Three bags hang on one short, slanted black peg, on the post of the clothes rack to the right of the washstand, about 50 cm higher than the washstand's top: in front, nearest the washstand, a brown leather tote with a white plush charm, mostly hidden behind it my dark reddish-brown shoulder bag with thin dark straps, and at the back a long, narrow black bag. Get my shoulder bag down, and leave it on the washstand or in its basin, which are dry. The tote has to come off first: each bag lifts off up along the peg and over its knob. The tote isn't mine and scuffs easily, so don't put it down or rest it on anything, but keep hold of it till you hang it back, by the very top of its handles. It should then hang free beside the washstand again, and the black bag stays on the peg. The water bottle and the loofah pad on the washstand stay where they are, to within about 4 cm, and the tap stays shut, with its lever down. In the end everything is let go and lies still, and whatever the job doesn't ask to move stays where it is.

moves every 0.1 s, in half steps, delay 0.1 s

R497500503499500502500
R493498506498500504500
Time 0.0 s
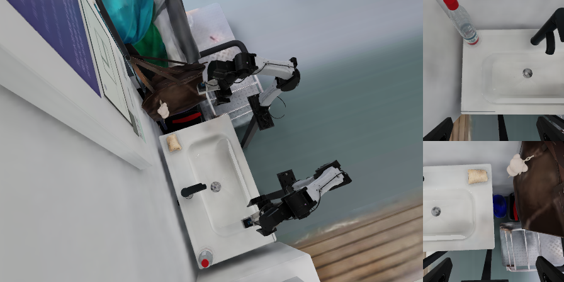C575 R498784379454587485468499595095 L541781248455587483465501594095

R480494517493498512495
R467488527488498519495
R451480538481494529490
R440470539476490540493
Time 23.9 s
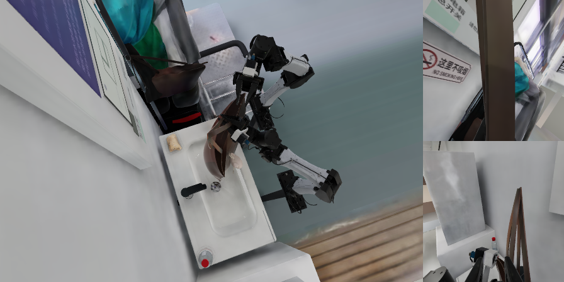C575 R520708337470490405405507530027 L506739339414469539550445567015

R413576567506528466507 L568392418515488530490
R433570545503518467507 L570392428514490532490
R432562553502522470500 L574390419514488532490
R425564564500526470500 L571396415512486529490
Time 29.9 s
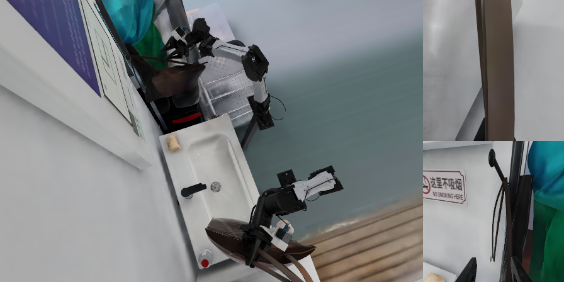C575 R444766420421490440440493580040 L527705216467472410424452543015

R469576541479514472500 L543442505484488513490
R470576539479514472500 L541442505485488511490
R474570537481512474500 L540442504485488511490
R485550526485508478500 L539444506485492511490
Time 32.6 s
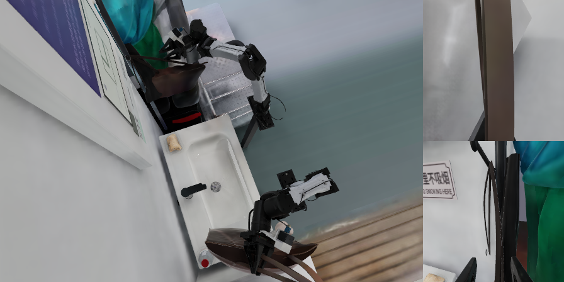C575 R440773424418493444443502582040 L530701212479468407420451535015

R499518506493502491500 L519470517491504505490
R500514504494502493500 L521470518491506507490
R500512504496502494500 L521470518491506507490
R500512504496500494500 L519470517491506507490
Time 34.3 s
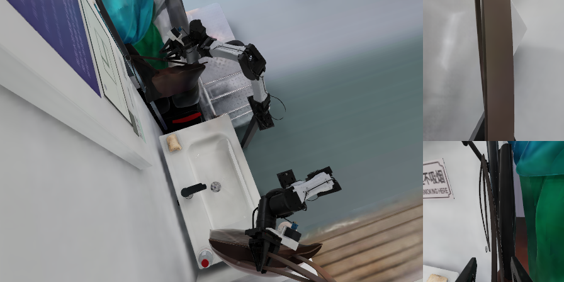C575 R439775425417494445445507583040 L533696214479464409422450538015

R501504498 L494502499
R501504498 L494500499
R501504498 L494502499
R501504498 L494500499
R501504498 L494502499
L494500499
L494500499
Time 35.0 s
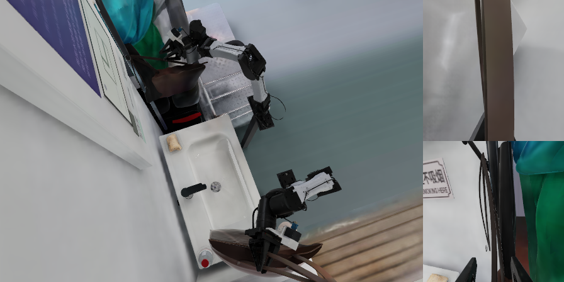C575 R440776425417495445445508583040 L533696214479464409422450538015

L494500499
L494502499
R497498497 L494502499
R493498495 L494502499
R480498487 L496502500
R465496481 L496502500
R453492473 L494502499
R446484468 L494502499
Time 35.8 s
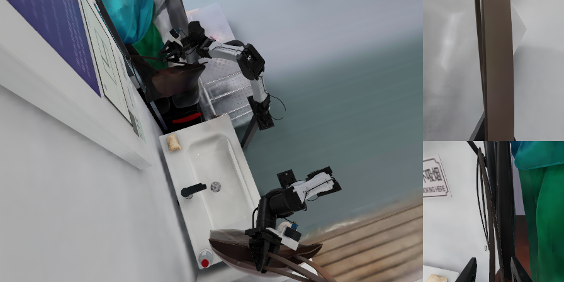C575 R437778424417495445445509583040 L533696214479464409422450538015

R460478476 L494502499
R472480488503504503500 L494502499
R485482496504504502500 L496502500
R489484500504504502500 L496502498
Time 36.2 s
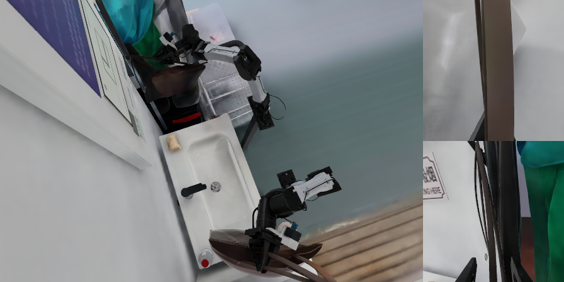C575 R432777420417495445444510583040 L533696214479464409422450538015

R492484499503502503460 L496502498
R493484495503502503460 L496502498
R493484495505500504483 L496502498
R491484501503504503491 L496502498
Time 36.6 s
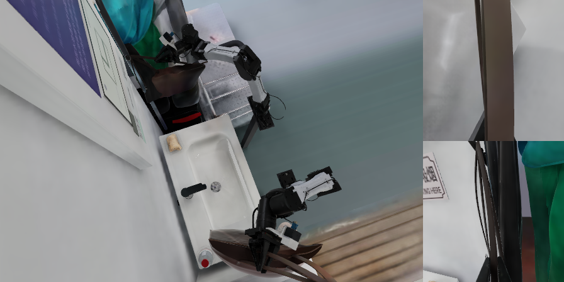C575 R432777420417495444444510582009 L533696215479464409422450538015

R491484501503504503492 L496502498
R491484501503504503492 L496502498
R493484501504504502492 L496502498
R493482501504504502492 L496502498
R500476504505504498492 L496502498
R505472504506504492492 L496502498
R513466506507504488492 L496502498
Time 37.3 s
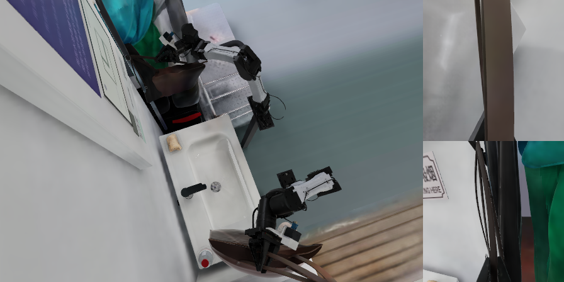C575 R432777420417496444444509582009 L533696215479464409422450538015

R521462502507504483492 L496502498
R528458501504506480492 L496502498
R532454501505506478492
R536448496503506482492 L496502498
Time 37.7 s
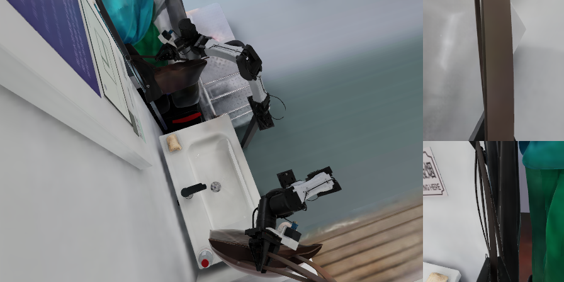C575 R433775420418504443444510582009 L533696215479464409422450538015

R536444492506504485492
R539434486506506492492
R537424479504504495492
R540416473
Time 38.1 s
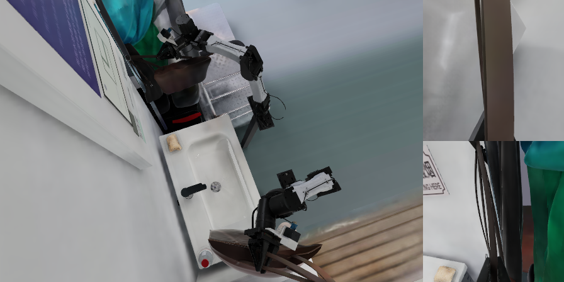C575 R435774420418512444446513583009 L532697214478464409422451538015

R539410471502502501492
R538410473
R536412472
R534414471501498507492
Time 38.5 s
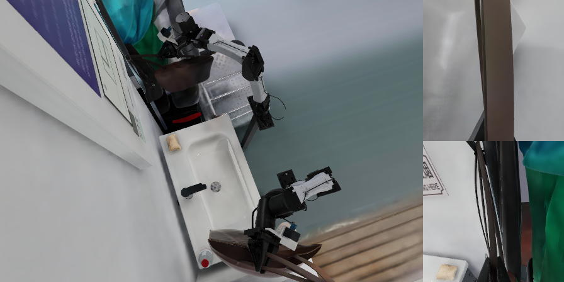C575 R436772420417516447449514585009 L532697214478464409422451538015

R531416472501498509492
R531418472501498509492
R531418472502496512492
R531418472502496512492
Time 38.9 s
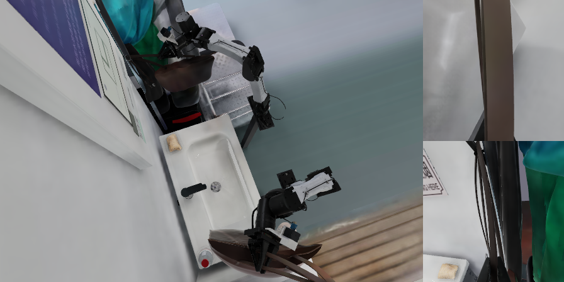C575 R436772420417518447449515585009 L532696214478464409422451538015

R531418472502496512492
R531418474502496512492
R529418473502496512492
R529418473502496512492
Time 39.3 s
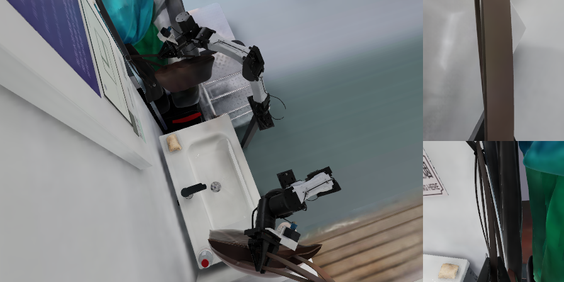C575 R436772420417518447449515585009 L532696214478464409422451538015

R529418473501496513492
R529420473501496513492
R529418473501496513492
R529420473501496513492
R529420473501496513492
R529420473501496513492
R529418473501496513492
R529418473501496513492
R529422473501496513492
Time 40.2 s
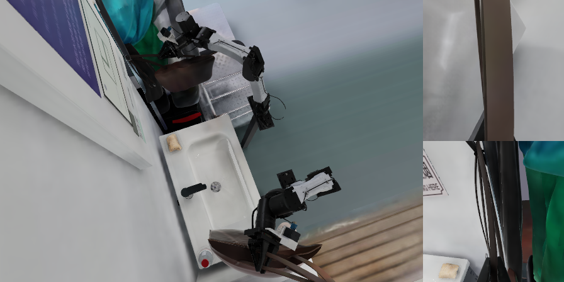C575 R437771420417518448450516585009 L532696214478464409422451538015

R528422475501496513492
R528424475501496513492
R526424474501494513492
R526426474501494513492
R525426476501494513492
R527426477501494513492
R525426476501494513492
R526426474501494513492
R525426476501494513492
R525426476501494513492
R525426476501494513492
R526426474501494513492
R525426476501494513492
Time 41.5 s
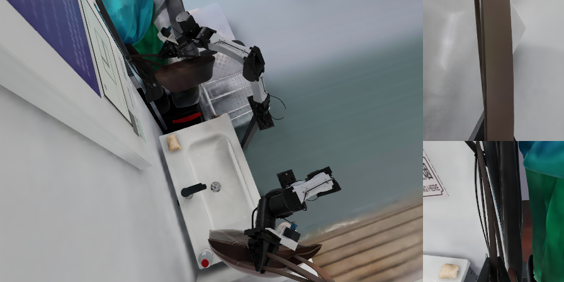C575 R437771420417518448450516585009 L532696214478464409422450538015

R525428476503494514492
R523434477503494514492
R523438477503492514492
R520440478503492514492
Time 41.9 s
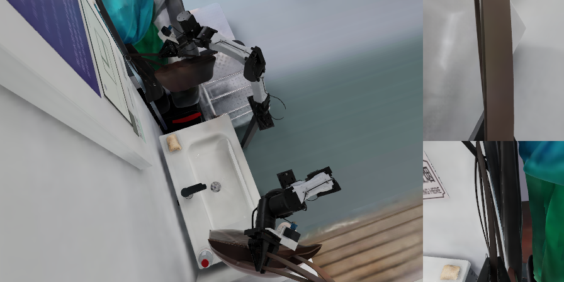C575 R437769419416518449451516586009 L532696214478464409422450538015

R520442478503492514492
R520442478503492512492
R520444478503492512492
R520442478503492514492
R518446479503492514492
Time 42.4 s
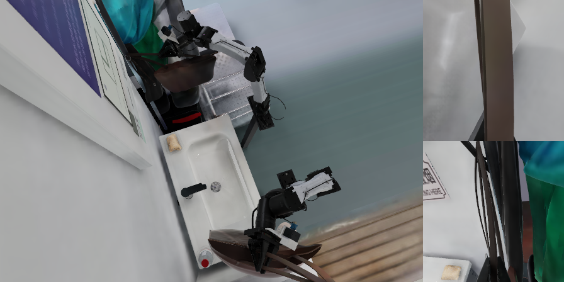C575 R438768419416518449451517586009 L532696214478464409422450538015

R517446481506492516492
R516448483508492517492
R516448483508494517492
R516448483508494517492
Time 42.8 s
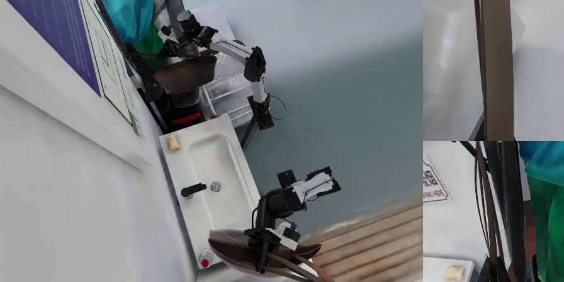C575 R438768419416518448451519585009 L532696214478464409422450538015

R516450483510492517492
R515450485510492517492
R513452484510494517492
R513452484510492517492
R513452484510492517492
R513452484510494517492
R513452484510494517492
R513452484510494517492
R513452484510494517492
R513452484510492517492
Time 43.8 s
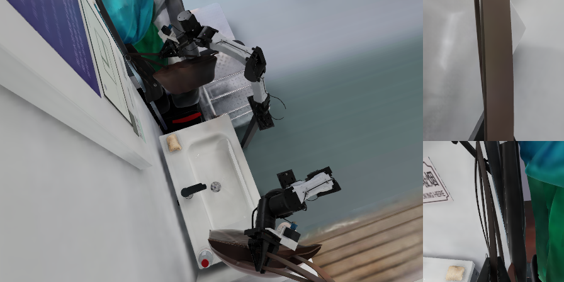C575 R438767418416518448451519585009 L532696214478464409422450538015

R513456486508494517492
R508466491507494514492
R505474493506496511492
R502478494506496511492
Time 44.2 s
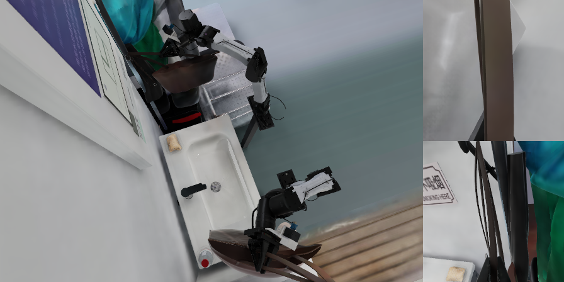C575 R440764417416516448450517585009 L532696214478464409422450538015

R502478494506496511492
R502478494507496509492
R504478495507496509492
R504478495507496509492
R502478494507496509492
R502478494507496509492
R504478495507496509492
R504478495507496509492
R504478495507496509492
R502486496504498506492
R501496498500500500492
R500488496501498503492
R501480492504498506492
R503472488506496507492
R502466486507496509492
R501466487507496509492
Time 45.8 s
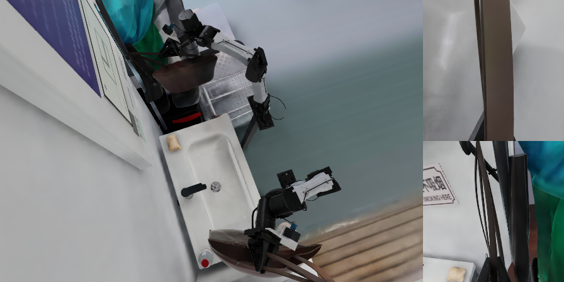C575 R440763417417516447450517585009 L532696214478464409422450538015

R502474490505496509492
R502486496504498506492
R500492500
R500492500
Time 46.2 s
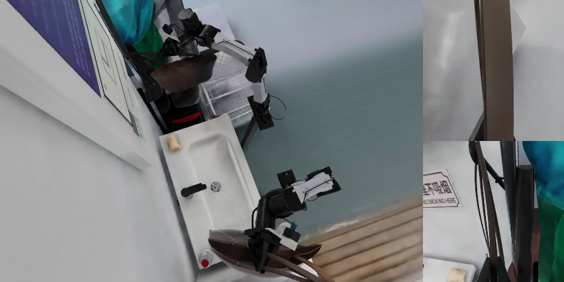C575 R440760415417515446448515584009 L532696214478464409422450538015

R500492500
R500492500
R500492500
R500492500
R500494500
R500496500
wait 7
R500496500
R500494500
R503486497
R504480495
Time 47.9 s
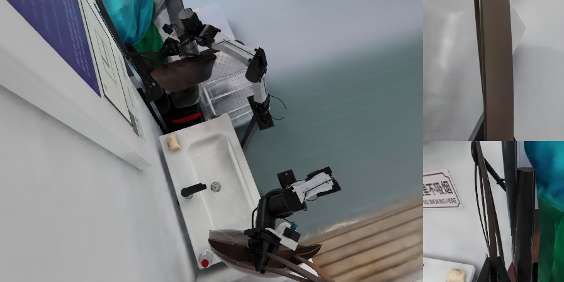C575 R440759415417514446448514584008 L532696214478464409422450538015

R509466489
R513456486
R518448479499502502492
R524450475497502501492
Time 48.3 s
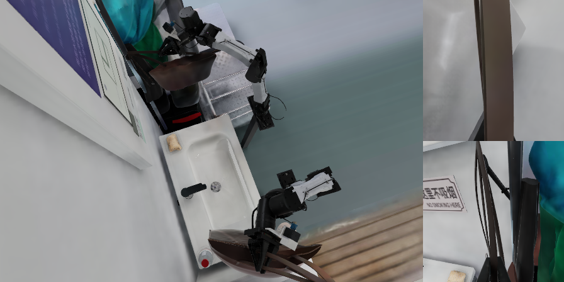C575 R441754413417513445446510584008 L532696214478464409422450538015

R534454471494500499492
R541456470492500499492
R551466461489496500492
R557480453487492499492
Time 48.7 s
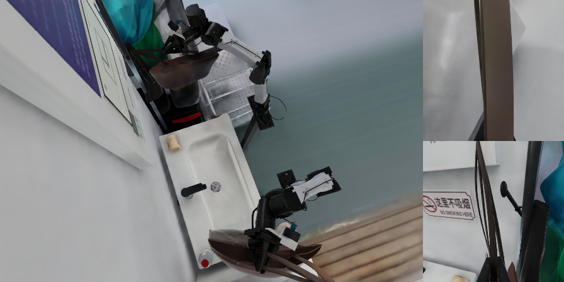C575 R446743408417508445445505583008 L532696214478464409422450538015

R541502459489492495492
R532516455489490495492
R526524450491490496492
R524530449493490497492
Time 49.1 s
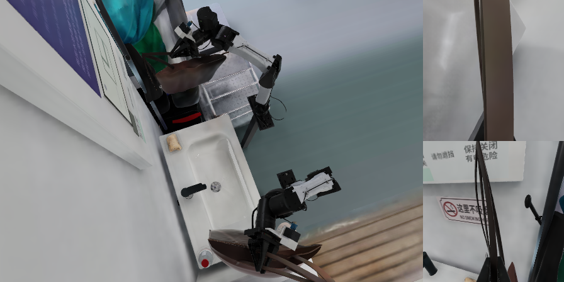C575 R457737399420504440440504580008 L532696214478464409422450538015

R529524443494488498492
R532518440496488500492
R531520442497490501492
R530522439497490501492
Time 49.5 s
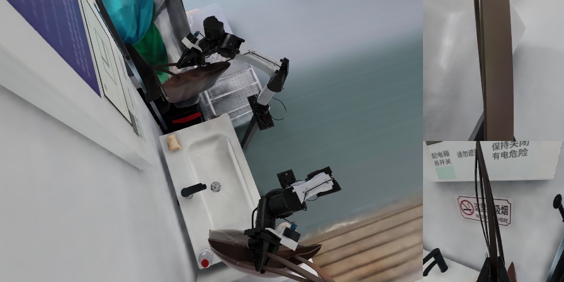C575 R464737387425501434434502575008 L532696214478464409422450538015

R529522438497490501492
R523526442497492501492
R519528445498494499492
R519530445498496499492
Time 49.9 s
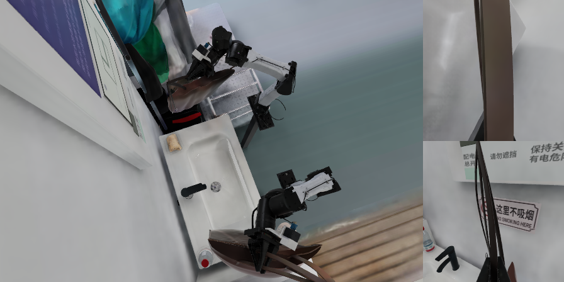C575 R474737374432498427427498568008 L532696214478464409422450538015

R512530453498498499492
R510542452500500500492
R505550452500502500492
R494552463503506499492
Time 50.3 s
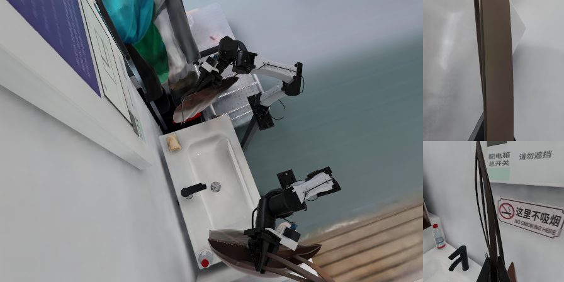C575 R482738362439496421421495562008 L532696214478464409422450538015

R492558464504508500492
R489564465507510503492
R485564470508510501492
R488568467508510501492
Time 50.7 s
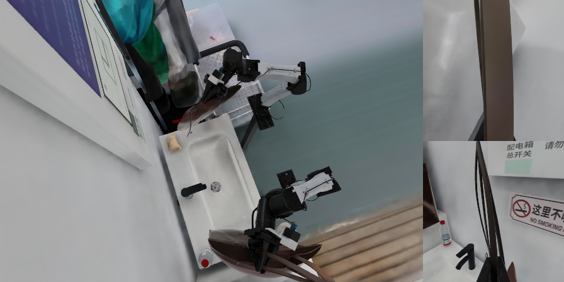C575 R488744352442497419419493558008 L532696214478464409422450538015

R489568465511512505492
R491568466510512507492
R493568465514512508492
R496566464514514513492
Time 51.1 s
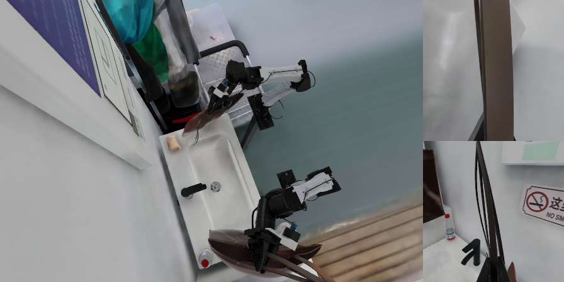C575 R493753344444499417417490555008 L532696214478464409422450538015

R497566462517514516492
R502566460519516517492
R500564459521518518492
R501564457520518519492
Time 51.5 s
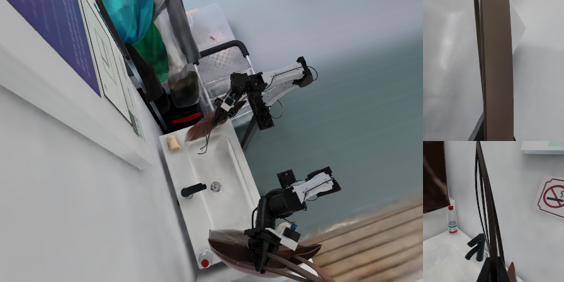C575 R500761335446502416417482553008 L532696214478464409422450538015

R501564457521518522492
R501562457523520523492
R502560455525520524492
R501570452527520524492
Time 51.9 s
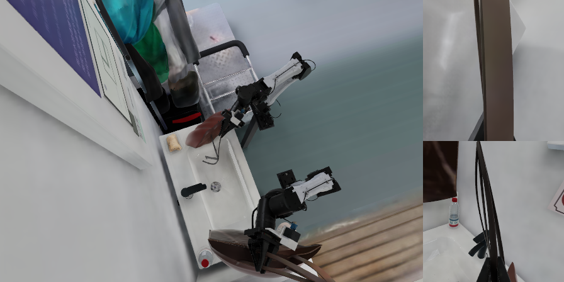C575 R507768325446505416419471551008 L532696214478464409422450538015

R502576451527520524492
R502580449527520523492
R502586449529518523492
R500592448530518522492
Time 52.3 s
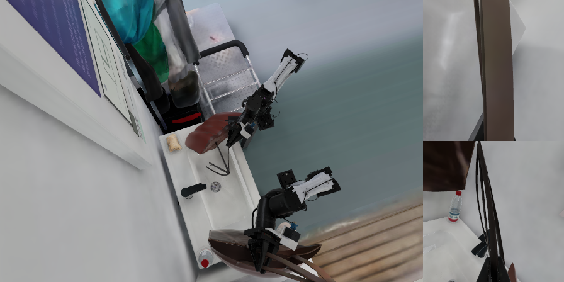C575 R515774316445506417423458548008 L532696214478464409422450538015

R503594447532518522492
R493582466525516517492
R494584467528516516492
R502586464527514518492
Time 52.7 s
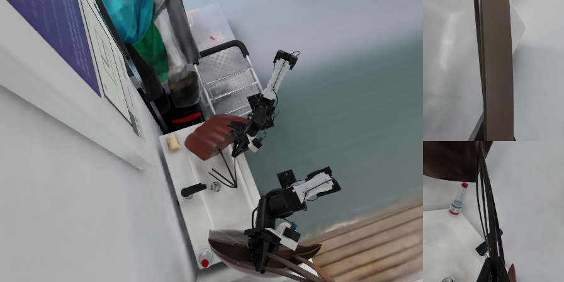C575 R520782308444508418427447544008 L532696214478464409422450538015

R512604451533512520492
R507592464530512515492
R502588470528512516492
R505590472527514518492
